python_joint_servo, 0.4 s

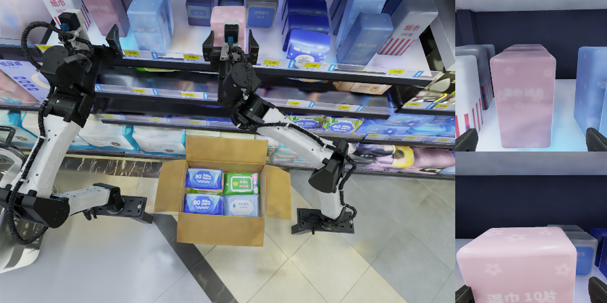R joints 61 118 121 17 57 -18, 388 -2 499, 98 3 19, 3 -100 1, 93. L joints -9 68 73 1 -9 2, 394 361 487, 99 -1 11, -1 -100 -2, 93. Camera -149 -21 966, 39 1 -92, 7 -100 2
right.servo_j([1.057, 2.054, 2.117, 0.298, 0.995, -0.317])
right.gripper.move(0.093)
left.servo_j([-0.161, 1.180, 1.279, 0.015, -0.152, 0.035])
left.gripper.move(0.093)

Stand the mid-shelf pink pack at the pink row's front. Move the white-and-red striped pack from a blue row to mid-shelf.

right.servo_j([1.126, 1.984, 2.006, 0.386, 1.093, -0.389])
right.gripper.move(0.094)
left.servo_j([-0.412, 1.098, 1.228, 0.061, -0.414, 0.083])
left.gripper.move(0.094)
